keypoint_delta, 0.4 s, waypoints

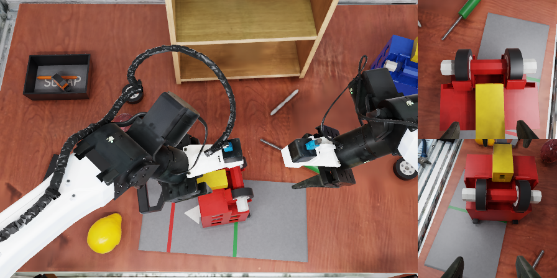R 159 674 209, -70 70 -13, -18 -1 98, 50. L -7 678 201, 50 86 8, 16 0 -99, 54. Camera 855, 0 93 37, 100 0 0

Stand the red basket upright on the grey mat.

R500500500501500495501500504 L510522500498500503500501494
